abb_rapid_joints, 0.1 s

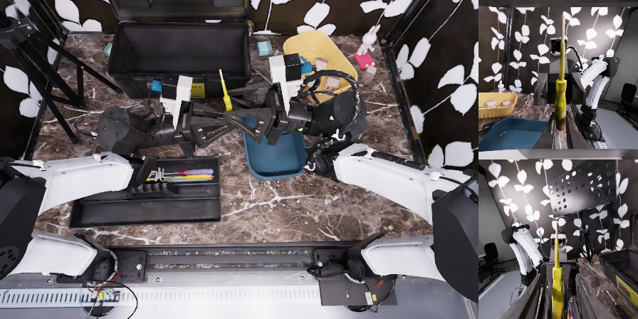R joints 29 87 40 69 -56 33, 259 0 309, 5 98 21, 97 1 -25, 48. L joints -30 90 34 79 55 -32, 249 4 274, 5 -98 21, -97 0 25, 15. Camera 0 0 700, 38 -3 -93, -1 -100 3
T_ROB_R: MoveAbsJ [29.4,87.1,40.2,68.8,-56.1,33.0], vmax, fine, tool0;
T_ROB_R: g_MoveTo 48.5;
T_ROB_L: MoveAbsJ [-29.6,89.9,33.6,79.3,55.4,-32.4], vmax, fine, tool0;
T_ROB_L: g_MoveTo 14.5;

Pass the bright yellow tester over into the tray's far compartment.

T_ROB_R: g_MoveTo 49.3;
T_ROB_L: MoveAbsJ [-29.6,90.0,33.5,79.0,55.6,-32.6], vmax, fine, tool0;
T_ROB_L: g_MoveTo 0.0;
